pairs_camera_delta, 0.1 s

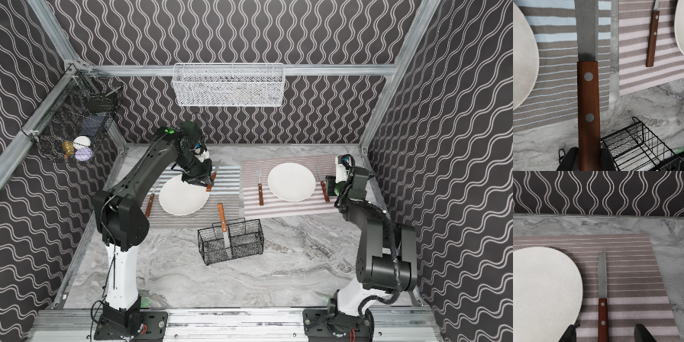R 288 25 954, -7 -37 93, 100 -5 5, 41. L -164 43 884, 36 55 75, 93 -23 -28, 16. Camera 888, 0 -62 -78

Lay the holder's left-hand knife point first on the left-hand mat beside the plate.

R: position x=+0 y=+0 z=+0 grip=+1 | L: position x=+8 y=+7 z=+34 rotation rx=-6.0 ry=-0.3 rz=-10.3 grip=-6
